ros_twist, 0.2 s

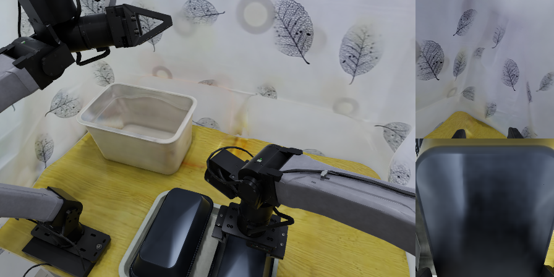R 90 -94 126, 1 2 -100, 4 -100 -2, 91. L 269 145 490, 48 -87 10, -82 -41 39, 35. Camera -179 -108 692, 66 25 -70, 35 -94 0

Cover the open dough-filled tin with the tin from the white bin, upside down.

right_twist: {linear: {x: 0.056, y: -0.019, z: 0.099}, angular: {x: 0.26, y: -0.19, z: 0.01}}
right_gripper: {position: 0.092}
left_twist: {linear: {x: 0.000, y: 0.000, z: 0.000}, angular: {x: 0.00, y: 0.00, z: 0.00}}
left_gripper: {position: 0.036}
